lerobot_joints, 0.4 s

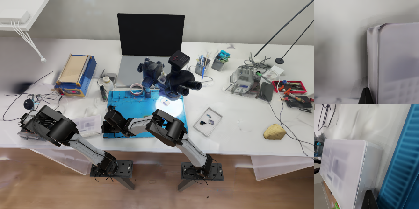R joints 66 131 80 14 -7 55, 219 313 27, 21 77 -61, 34 -64 -69, 0. L joints 66 113 72 -55 13 55, 169 512 22, 16 -16 -97, 18 -96 19, 0. Camera -171 4 928, 52 1 -85, 3 -100 1
{"right_j1.pos": 66.3, "right_j2.pos": 131.1, "right_j3.pos": 79.7, "right_j4.pos": 13.5, "right_j5.pos": -6.5, "right_j6.pos": 54.8, "right_grip.pos": 0, "left_j1.pos": 65.8, "left_j2.pos": 112.6, "left_j3.pos": 72.4, "left_j4.pos": -54.7, "left_j5.pos": 12.7, "left_j6.pos": 54.6, "left_grip.pos": 0}

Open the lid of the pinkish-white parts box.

{"right_j1.pos": 66.1, "right_j2.pos": 131.0, "right_j3.pos": 79.6, "right_j4.pos": 14.0, "right_j5.pos": -7.6, "right_j6.pos": 54.6, "right_grip.pos": 0, "left_j1.pos": 65.3, "left_j2.pos": 110.9, "left_j3.pos": 77.0, "left_j4.pos": -61.9, "left_j5.pos": 13.4, "left_j6.pos": 54.4, "left_grip.pos": 0}
